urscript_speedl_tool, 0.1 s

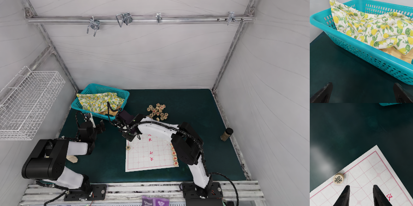R -152 775 410, -31 91 27, 50 -9 86, 35. L -391 793 496, -23 42 88, 97 -1 26, 93. Camera 872, 0 77 64, 100 0 0

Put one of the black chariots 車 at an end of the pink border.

speedl(in_tool([-0.026, 0.105, 0.002, 0.03, -0.16, -0.71]), a=5) # right
rq_move(161) # right
speedl(in_tool([0.000, 0.000, 0.000, 0.00, 0.00, 0.00]), a=5) # left
rq_move(0) # left
